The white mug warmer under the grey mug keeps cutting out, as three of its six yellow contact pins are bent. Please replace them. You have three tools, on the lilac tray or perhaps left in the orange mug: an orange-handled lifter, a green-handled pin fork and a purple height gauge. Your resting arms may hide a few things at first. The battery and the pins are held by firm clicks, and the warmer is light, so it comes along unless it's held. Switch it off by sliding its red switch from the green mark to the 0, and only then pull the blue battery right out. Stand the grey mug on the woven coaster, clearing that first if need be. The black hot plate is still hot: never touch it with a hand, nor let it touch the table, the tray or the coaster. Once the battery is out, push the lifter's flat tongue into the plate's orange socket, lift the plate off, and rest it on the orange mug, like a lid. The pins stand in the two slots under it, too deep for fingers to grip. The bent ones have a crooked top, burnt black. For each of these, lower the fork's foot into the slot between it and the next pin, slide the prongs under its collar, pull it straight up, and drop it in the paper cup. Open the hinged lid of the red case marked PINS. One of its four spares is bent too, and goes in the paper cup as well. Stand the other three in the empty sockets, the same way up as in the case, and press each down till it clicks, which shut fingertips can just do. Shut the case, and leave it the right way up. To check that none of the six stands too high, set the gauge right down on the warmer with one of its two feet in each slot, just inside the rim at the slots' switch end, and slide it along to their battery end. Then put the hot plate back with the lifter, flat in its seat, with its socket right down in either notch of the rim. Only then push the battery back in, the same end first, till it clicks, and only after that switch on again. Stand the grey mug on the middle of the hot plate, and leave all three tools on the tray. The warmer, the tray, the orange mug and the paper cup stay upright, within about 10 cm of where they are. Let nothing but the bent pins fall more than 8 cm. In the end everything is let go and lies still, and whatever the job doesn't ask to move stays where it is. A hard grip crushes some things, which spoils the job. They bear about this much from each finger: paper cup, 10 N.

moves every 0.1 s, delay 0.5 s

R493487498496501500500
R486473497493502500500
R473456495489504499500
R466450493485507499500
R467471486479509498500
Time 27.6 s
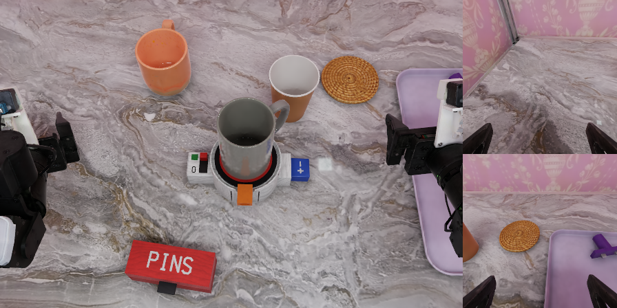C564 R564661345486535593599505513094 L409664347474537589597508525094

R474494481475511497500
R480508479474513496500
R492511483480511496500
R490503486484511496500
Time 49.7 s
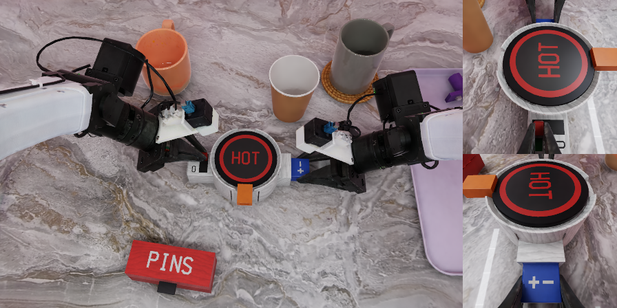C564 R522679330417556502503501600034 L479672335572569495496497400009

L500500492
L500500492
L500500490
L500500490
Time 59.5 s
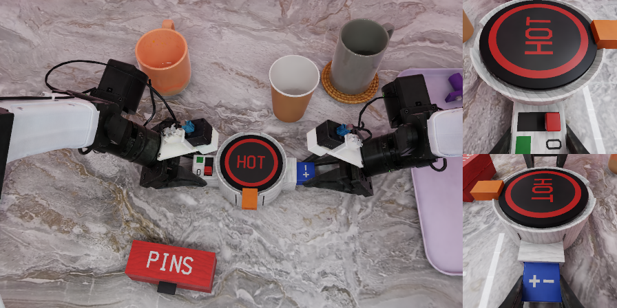C564 R524679328414551498499504600034 L479679331574567492493496400044

R498502505503502495490 L492512497498497509490
R498501505503501495490 L492512497498497509490
R498501505503501495490 L492512497498497509490
R498502505503501495490 L492512497498497509490
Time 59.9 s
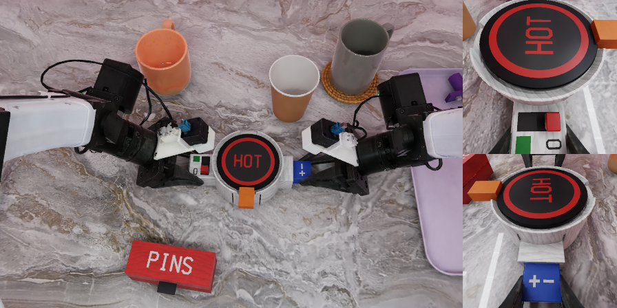C564 R522678328414552498500504600034 L478679331574567492493496400044

R498502505503501495490 L492512497498497509490
R498501505503501495490 L492512497498497509490
R498501505503501495506 L492512497498497509490
R498501505503501495500 L492512497498497509490
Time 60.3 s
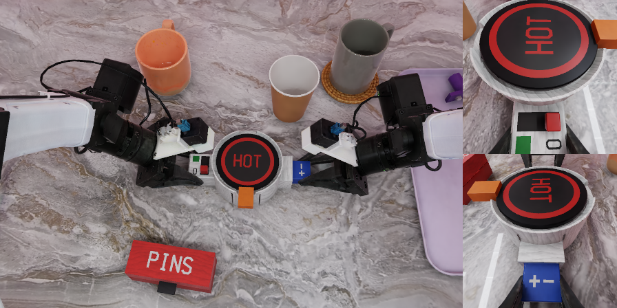C564 R522678328414552499501504600034 L478679331574567492493496400044

R498502505503501495500 L492512497498497509490
R498502505503501495500 L492512497498497509490
R498502505503501495500 L492512497498497509490
R498501505503501495500 L492512497498497509490
R498502505503501495500 L492512497498497509490
R498501505503501495500 L492512497498497509490
R498501505503501495500 L492512497498497509490
R503505506503502492500 L492512497498497509490
R508508508503504490500 L492512497498497509490
R513511509502505488500 L492512497498497509490
R518514509502506486500 L492512497498497509490
R523516510502507485500 L492512497498497509490
R528519511501508483500 L492512497498497509490
R532517510502507484490 L492512497498497509490
R537516510501507484490 L492512497498497509490
R536516509501507484490 L492512497498497509490
R537513508501506486490 L492512497498497509490
R533511508502504487490 L492512497498497509490
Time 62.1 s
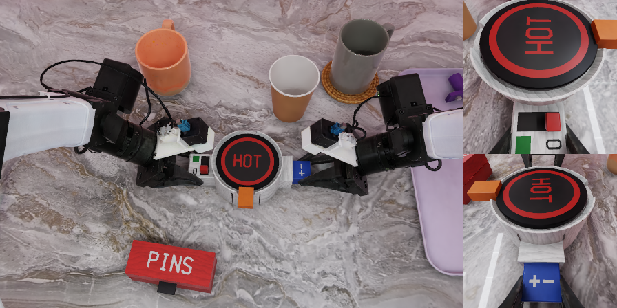C564 R522679328414552499501503600034 L478679331574567492493496400044

R532509507502504489490 L492512497498497509490
R527508508502504489490 L492512497498497509490
R524507507502503490490 L492512497498497509490
R522505507502502491490 L492512497498497509490
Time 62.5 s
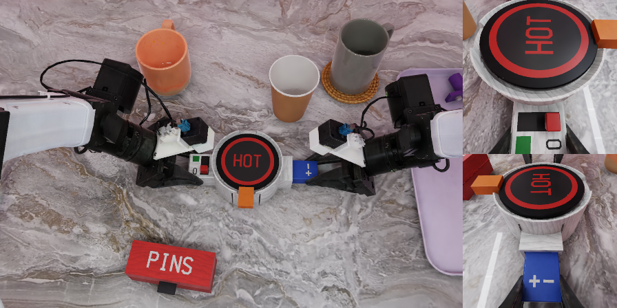C564 R526679328414551500501502600034 L478679331574567492493496400044

R522503506503501493490 L492512497498497509490
R517497507503499496490 L492512497498497509490
R513496507503499497490 L492512497498497509490
R510497508503500497490 L492512497498497509490
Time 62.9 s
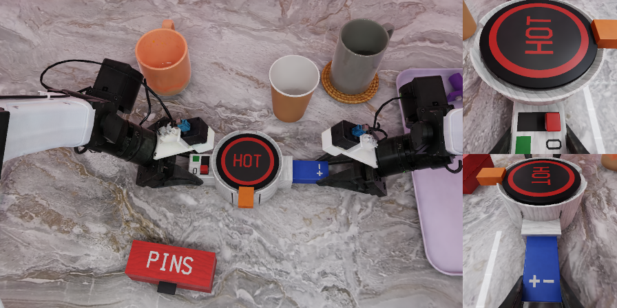C564 R530679328414552500501502600034 L478679331574567492493496400044

R508498507502501497490 L492512497498497509490
R507498507502501497490 L492512497498497509490
R507498507502502497490 L492512497498497509490
R507498508502502497490 L492512497498497509490
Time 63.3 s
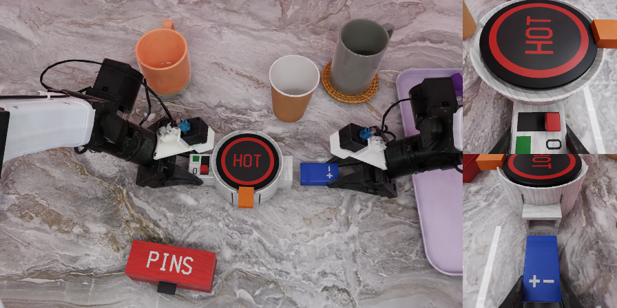C564 R534680328417555500501501600034 L478679331574567492493496400044

R506498508502502498490 L492512497498497509490
R505497507 L492512497498497509490
R502498504 L492512497498497509490
R501498501 L492512497498497509490
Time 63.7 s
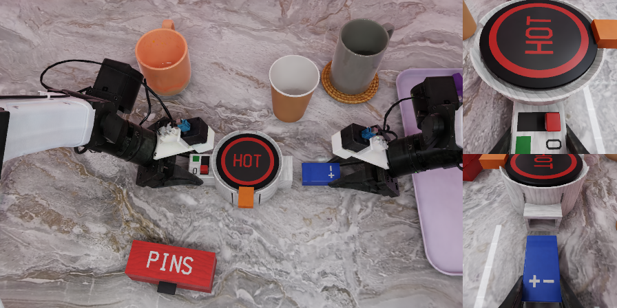C564 R535680328417555500500501600034 L478679331574567492493496400044

L492512497498497509490
L492512497498497509490
L492512497498497509490
L492512497498497509490
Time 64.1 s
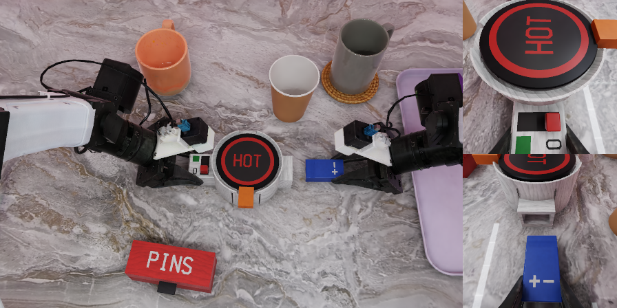C564 R536680330418557502502499600034 L478679331574567492493496400044

L492512497498497509490
L492512497498497509490
L492512497498497509490
L492512497498497509490
L492512497498497509490
L492512497498497509490
L492512497498497509490
L492512497498497509490
R503493490499502500490 L494509498499498507490
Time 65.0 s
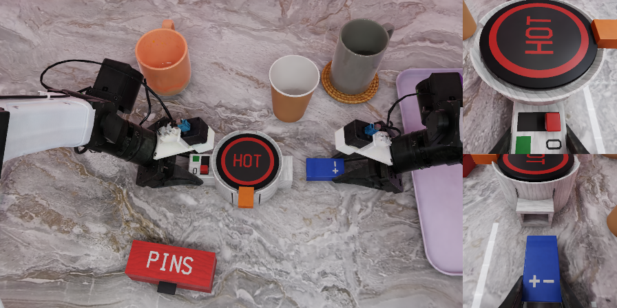C564 R537679330418557502502499600034 L478679331574567492493496400044

R507485481499504501490 L496505500500498505490
R506482469499507501490 L497503501501498504490
R502484463499509502490 L499500502502498503490
R498492470498508502490 L500499503502499502490
R497502473499509502490 L499500503502499503490
R497508478499509502490 L499500503502499503490
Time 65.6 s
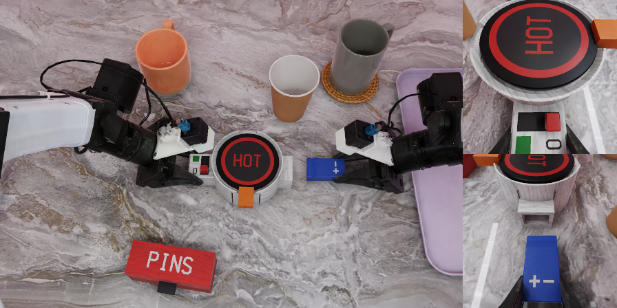C564 R537678329418557503502498600034 L478679331574567492493496400044

R497511477500509502490 L500500503502499503490
R497511484501508502490 L499500503502499502490
R497510493503507501490 L499500503502499503490
R498510497503505501490 L500500503502499502490
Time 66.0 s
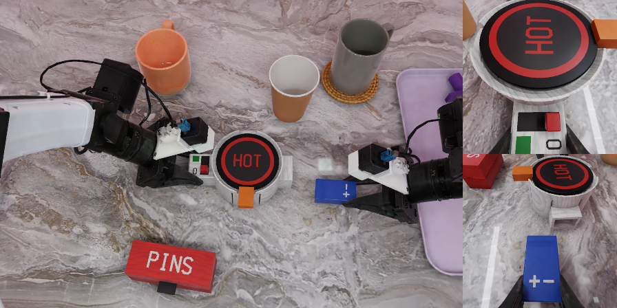C564 R538673316418556509510499599034 L478679331574567493494496400044

R498508499503504501490 L499500503502499502490
R498506500503503501490 L499500503502499502490
R498505500503503500490 L499500503502499502490
R498505502503502500490 L499500502
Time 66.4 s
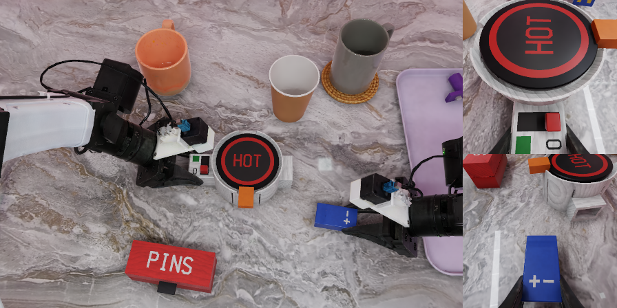C564 R538676306418555514518502598034 L478679331574567493494496400044

R498507504 L499501502
R498509505 L499501502
R498510503 L499501503
R498508501 L499501502
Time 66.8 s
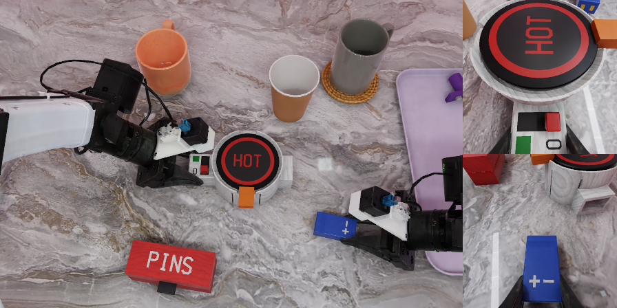C564 R538679303418555518522502597034 L478679331573568493494496400044

R499507500 L499501502
R499507499 L499501502
R499507499 L499501502
R499507499 L499501502
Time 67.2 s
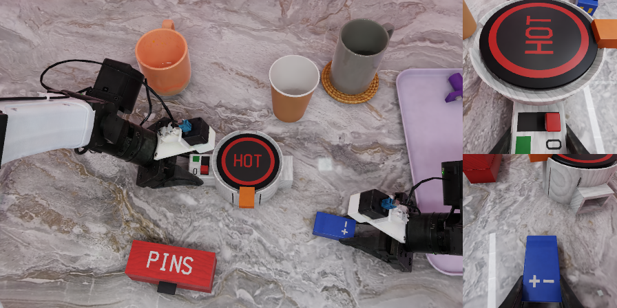C564 R537680304418554520524500597034 L478679331573568493494496400044

R500507499 L499501502
R501506498 L499501502
R502506498498501498490 L499501502
R502505497498500497490 L499501502
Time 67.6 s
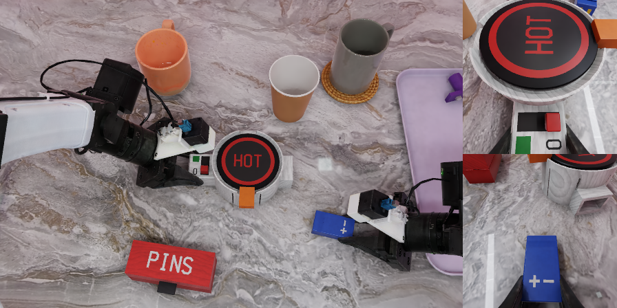C564 R537680304418553521523499597034 L478679331573568493494496400044

R502505497498500498490 L499500502
R502505497498500498490 L499500502
R502505498
R502504498
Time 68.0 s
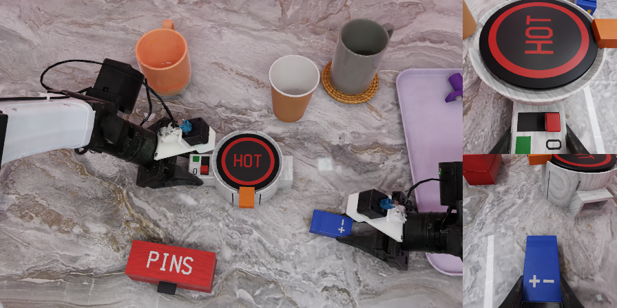C564 R536681305417552521523498597034 L478679331573568493494496400044

R502504498
R502504498
R502505498498500498521 L500500501500500500519
R502504498498500498521 L500500501500500500519
R501504497498500498515 L500500501500500500517
R501504495497500499500 L510491495498503492500
R501504494 L511490494498503491500
R500503494 L511490494498503491500
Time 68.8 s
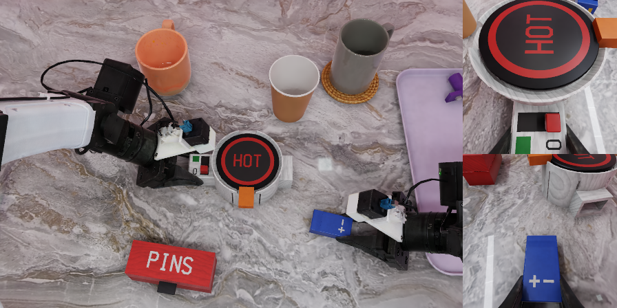C564 R537681305417552521523498597036 L478679331572569494495497400044

R506493493 L507479494498503491500
R512484491 L504469494498503491500
R523477495497504499500 L500457494498503491500
R531469504500507501500 L501447493497503489500
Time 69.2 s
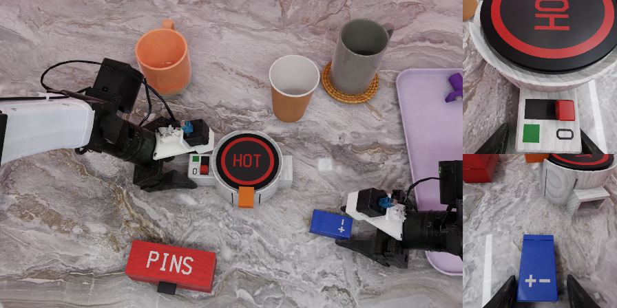C564 R537681306418553522524497597053 L475682333567575497498499400062

R535472514501512502500 L498445490499498486500
R536479517501515503500 L494449484498493485500
R525485513501512503500 L496461481497493485500
R527485518503513503500 L496468480496491485500
R531483525504516502500 L495472481496489485500
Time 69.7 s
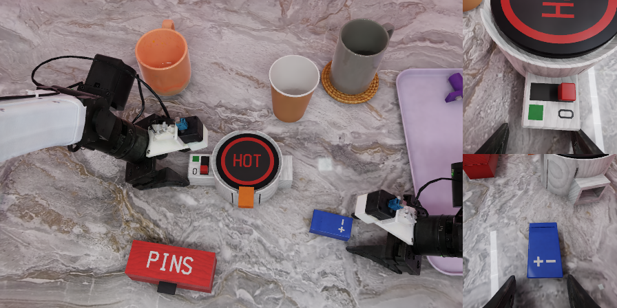C564 R542679303421557522528501596053 L471679334563578500501499400062

R530482526506515502500 L498473483497490485500
R532482528505516502500 L497469488499489484494
R534482529505517501500 L496468489500488484494
R532482528506516501500 L499472488500490485500
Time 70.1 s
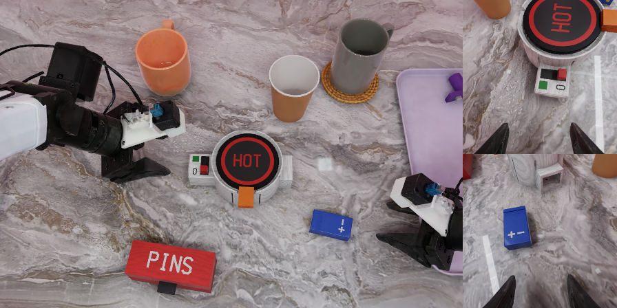C564 R553676306426559532543505590053 L464669333563577510512503401062

R534483529506517501496 L497471488500489485500
R537483531505519501500 L496470488501489485500
R534483530506517501500 L498474489501491485500
R538481532506518500500 L497473488501490485495
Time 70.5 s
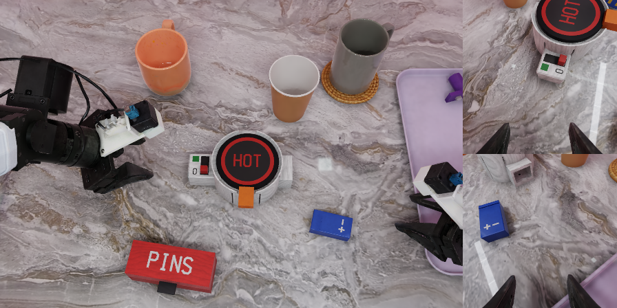C564 R562675310433560543557506582053 L456666330560577520529502404058

R541481533506519500500 L497473488501490485495
R537481530507517500500 L500476488501492486500
R539481531507518499500 L498475487502492486500
R542480532507519499500 L497477485500491486500
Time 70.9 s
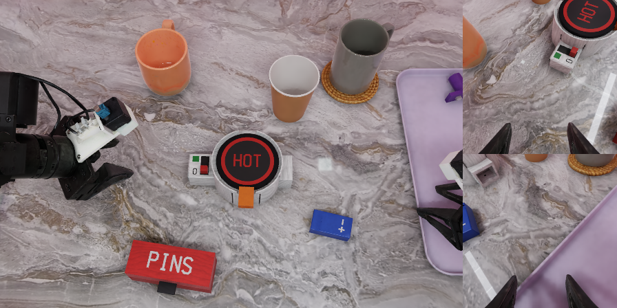C564 R571675314442562553572507570050 L448661328556576533547504412056

R539480531507517499500 L499480486500493486500
R542479533508518498500 L499479486500492486500
R544478533507520498500 L497480485500491486500
R540479530507517498500 L500482485500494487500
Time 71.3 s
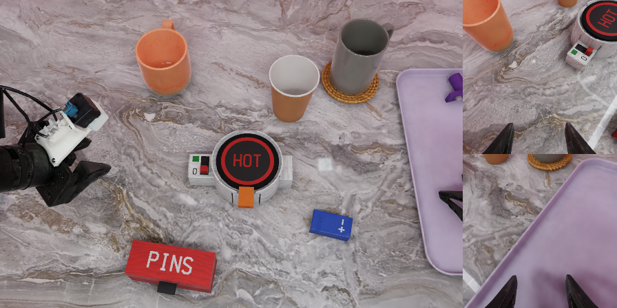C564 R580674319454564561583507555050 L441656327550574546563506422052

R544477531508519497495 L499481486501493487494
R547477532508520497495 L499482486500492487494
R542477530508517497500 L502484487500494487500
R542476530508517497500 L506485488501497487500
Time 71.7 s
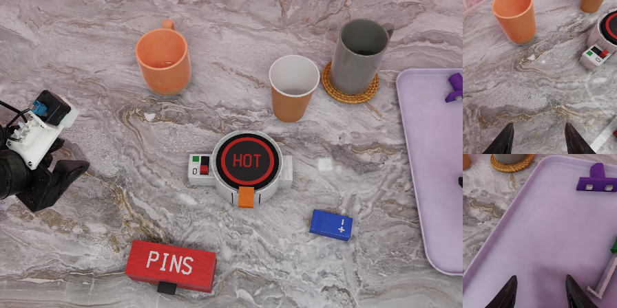C564 R589674324466566567592507539050 L433652325541572556576507435052

R538476528508515497500 L511488491501500488500
R536476526508515497500 L512489492501502488500
R533477524509513497500 L514489494502504488500
R527477521509510497500 L516490495502505488500
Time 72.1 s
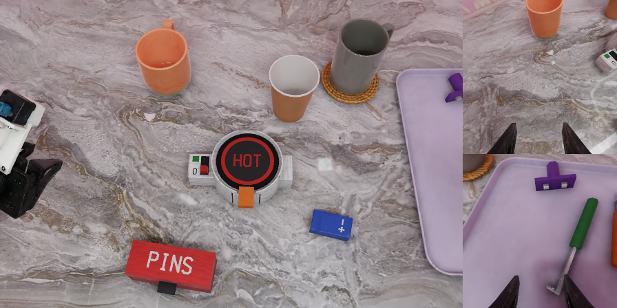C564 R599674330480568571597506522046 L425648322531571564587507451046

R524477521509508497500 L520489497503508489500
R523476521510506497500 L523489498504509489500
R522475521510506497500 L523489498504510489500
R521475520510505497500 L523489498504510489500
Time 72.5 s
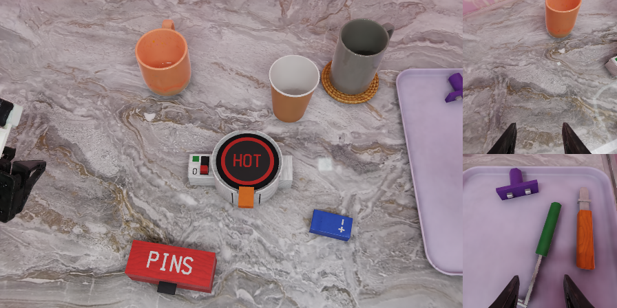C564 R607674334491570571600505507046 L420646320524571566592505461046

R520475520510505496500 L523490498504510489500
R521475520510505496500 L523490499504510489500
R519476519510504496500 L522491499503510490500
R516476518510502497500 L519493499502509491500
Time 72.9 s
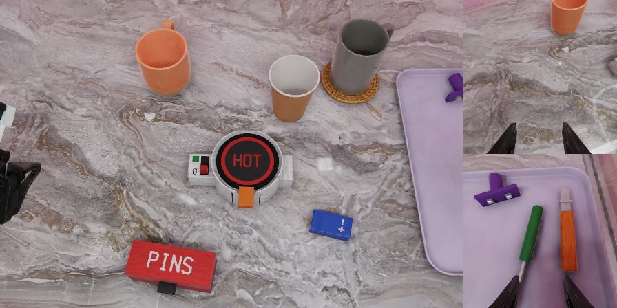C564 R611674336498570571600505499046 L419646320523571567593505464046

R513476517510501497500 L517494499502508493500
R512476517510501497500 L514495500502506494500
R511476516510500497500 L510495500502505496500
R511476516510500497500 L507497500501503497500
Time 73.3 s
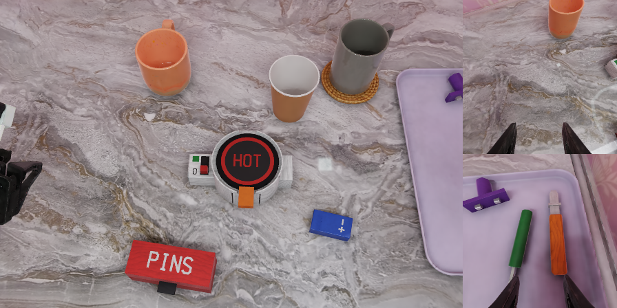C564 R614674337502571571600504494046 L420645319525570567593503462046

R509478514509500497500 L504497501
R505484510507499498500 L502498501
R500490506505499500500
R499494503503499500500
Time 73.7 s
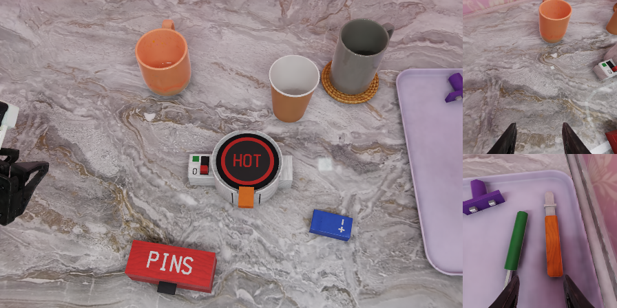C564 R615673338503571571600504492046 L423645319532568567591499458046

R499496501
R499497500
R500498499
hold
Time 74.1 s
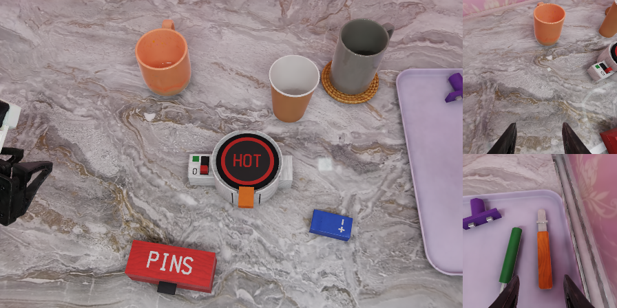C564 R618669341506566575600501491046 L425644319535566566590497456046

hold
hold
hold
R499502499
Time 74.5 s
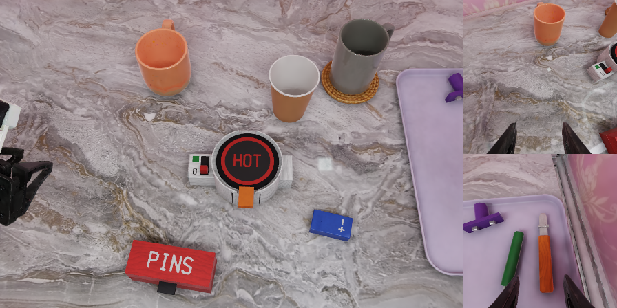C564 R618669342505564576600502492046 L425644319535566566590497456046

R499502499
R499502499
R499502499
R499502499
R499502499
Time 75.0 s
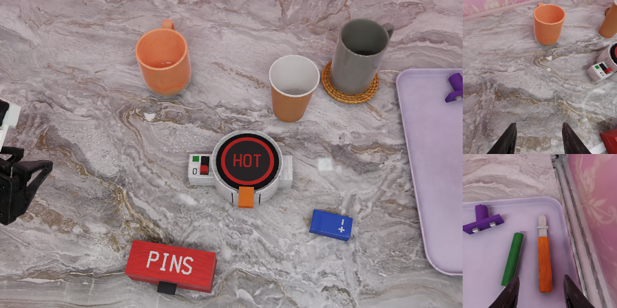C564 R618668342505564577600502492046 L425644319535566566590497456046

R499502499
R499502499
R499502499
R501512505499499500494
R503520510499498500494
R504522511
R505521513
R506513516501498498500
R507509518502498497500
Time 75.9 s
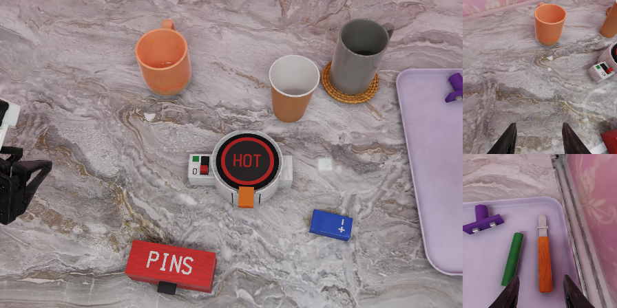C564 R618668342505564577600502492045 L425644319534566566590497457046

R505509517502498497500
R504509513501498498500
R504508513
R504507513
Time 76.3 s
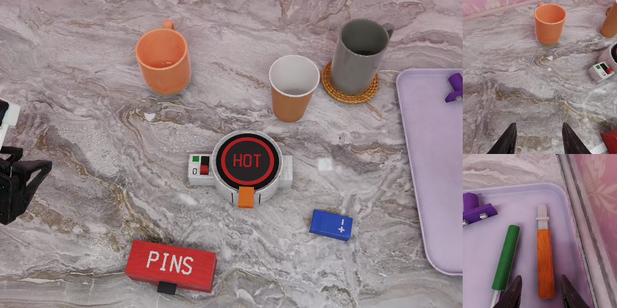C564 R618675343504566575600504492041 L425644319534566566590497457046

R503507513
R502509512
R502507510
R503505508
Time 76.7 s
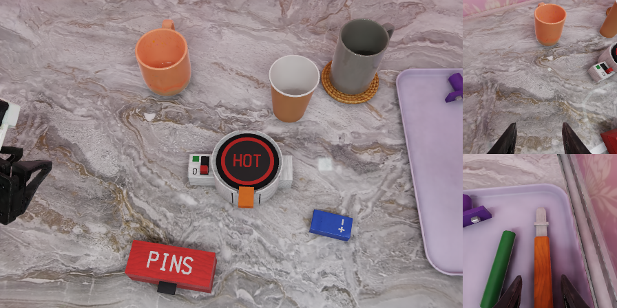C564 R619678346503566575600503493041 L425644319534566566590497457046

R503503506
R503503506
R503504505
R503504505
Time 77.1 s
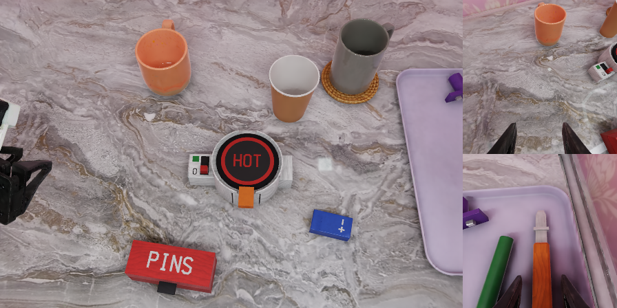C564 R619679348503566575600503494041 L425644319534566566590497457046

R502503504
R501502503
hold
hold
hold
